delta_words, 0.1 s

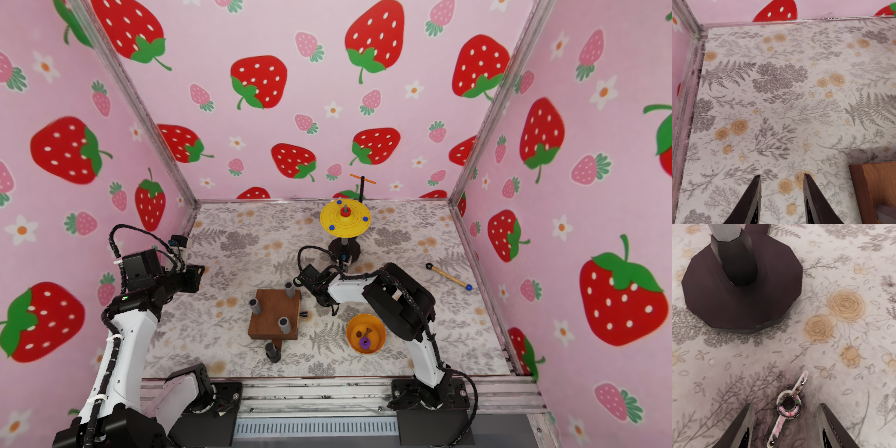R 17 871 468, 28 71 65, 92 0 -39, 48. L -407 694 410, 6 66 74, 100 0 -8, 31. Camera 898, -1 77 64, 100 1 0

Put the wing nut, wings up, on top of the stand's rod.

R right 5 down 8 away 6 tipaway 0 close 1 L right 0 open 1
